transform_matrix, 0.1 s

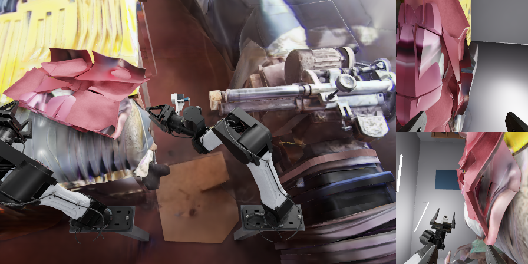R 355 138 116, 40 92 -4, 2 -5 -100, 51. L 320 560 178, 97 -6 -25, 25 0 97, 83. Camera -123 -27 887, 46 -1 -89, -1 -100 1
right matrix: 0.916 0.019 0.402 0.355 -0.401 -0.047 0.915 0.138 0.036 -0.999 -0.035 0.116; gripper: 0.051
left matrix: 0.057 0.250 0.967 0.320 0.998 -0.002 -0.058 0.560 -0.012 0.968 -0.250 0.178; gripper: 0.083

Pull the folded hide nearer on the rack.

done
